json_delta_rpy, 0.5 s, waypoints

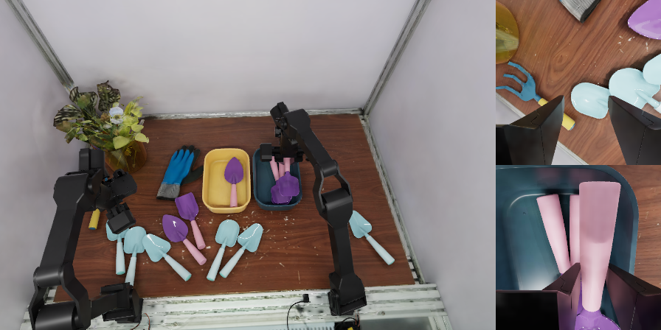R 448 -184 95, 8 -6 -100, -5 -100 5, 17. L 268 338 175, 30 4 -95, -80 -53 -27, 37. Camera -111 -21 967, 53 -3 -84, -3 -100 1

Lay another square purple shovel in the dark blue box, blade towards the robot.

{"right": {"position": {"x": 0.7, "y": -0.8, "z": -44.8}, "rotation": {"roll": -0.6, "pitch": 1.7, "yaw": 0.0}, "grip": 0.00}, "left": {"position": {"x": 0.1, "y": 0.1, "z": 0.3}}}
